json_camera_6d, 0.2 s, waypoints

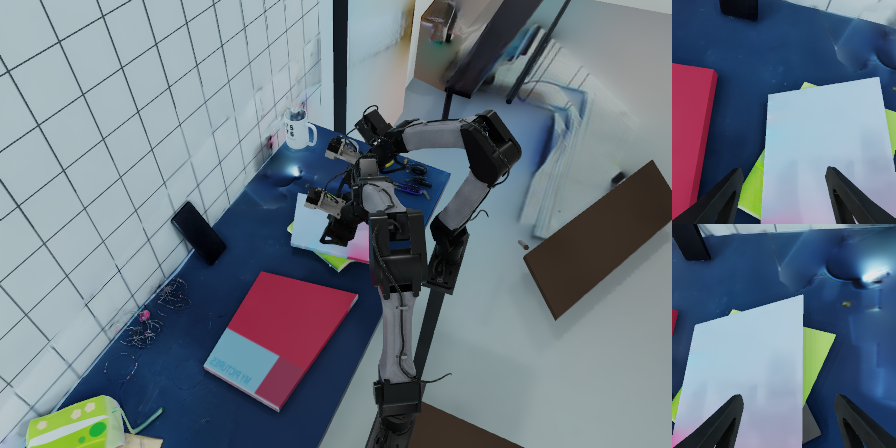R 20 -104 1354, -63 48 61, 26 -61 75, 76. L -21 11 1256, -58 33 74, 26 -79 56, 71. Camera 1050, 0 -67 -74
{"right": {"position": [0.020, -0.104, 1.354], "rotation": [-0.730, -0.634, -0.256, 0.263, -0.606, 0.751], "gripper": 0.076}, "left": {"position": [-0.021, 0.011, 1.256], "rotation": [-0.768, -0.520, -0.373, 0.260, -0.786, 0.561], "gripper": 0.071}}

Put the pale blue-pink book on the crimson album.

{"right": {"position": [0.021, -0.089, 1.370], "rotation": [-0.713, -0.649, -0.264, 0.296, -0.621, 0.726], "gripper": 0.076}, "left": {"position": [-0.024, 0.027, 1.273], "rotation": [-0.758, -0.536, -0.371, 0.278, -0.780, 0.561], "gripper": 0.072}}
